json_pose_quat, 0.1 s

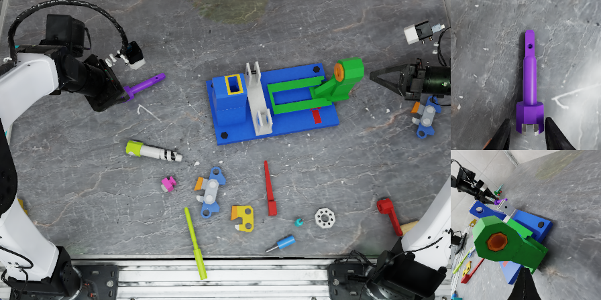R 417 -327 81, 25 92 -30, 64 -39 -66, 0. L 403 229 38, 25 -34 -91, -84 -55 -3, 38. Camera 3 6 815, 32 -1 -95, -1 -100 1
{"right": {"position": [0.417, -0.327, 0.081], "rotation": [0.507, -0.777, -0.216, -0.304], "gripper": 0.000}, "left": {"position": [0.403, 0.229, 0.038], "rotation": [0.089, 0.857, -0.467, 0.196], "gripper": 0.038}}

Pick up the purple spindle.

{"right": {"rotation": [0.507, -0.777, -0.216, -0.305]}, "left": {"position": [0.403, 0.227, 0.026], "rotation": [0.090, 0.860, -0.467, 0.184], "gripper": 0.037}}
